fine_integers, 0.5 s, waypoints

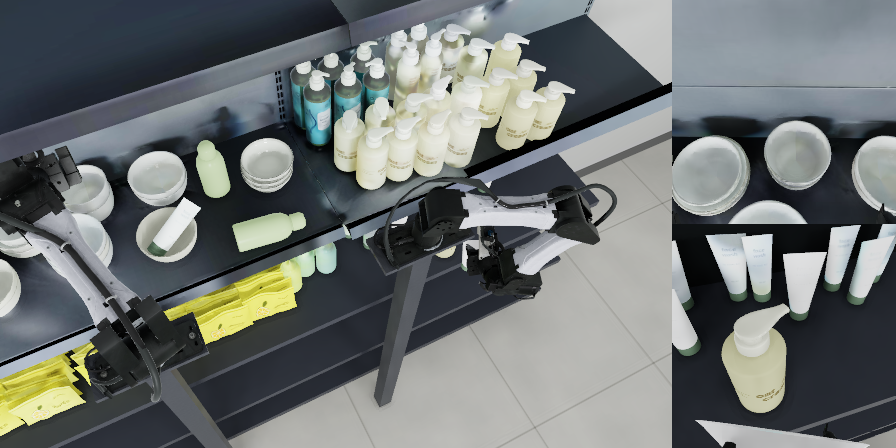R 58 -552 -295, 86 -25 -45, -28 -96 1, 37. L 277 352 309, 84 -2 -54, -2 -100 2, 92. Camera -516 156 1116, 48 -23 -84, -43 -90 0
5831,-55236,-29483,25249,-3520,15551,3726,27739,35159,30931,27410,-100,14890,9180

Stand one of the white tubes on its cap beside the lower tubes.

7004,-55002,-30542,24578,-3845,16443,0,27743,35156,30941,27407,-105,14895,9180
